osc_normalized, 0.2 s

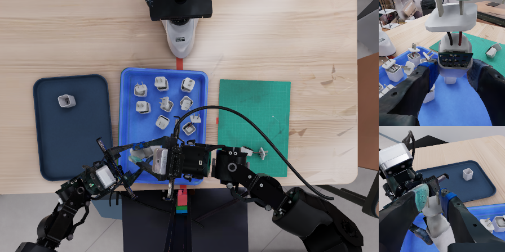R 232 94 227, 12 97 -23, 98 -15 -10, 15. L 228 80 155, 48 -88 -5, -88 -48 1, 31. Camera 298 -14 724, -3 -2 -100, -4 -100 2

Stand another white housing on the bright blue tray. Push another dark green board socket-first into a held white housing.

[-0.028, -0.008, -0.033, -0.032, -0.082, 0.037, 1.00, -0.003, -0.004, 0.009, 0.000, 0.000, 0.000, 1.00]
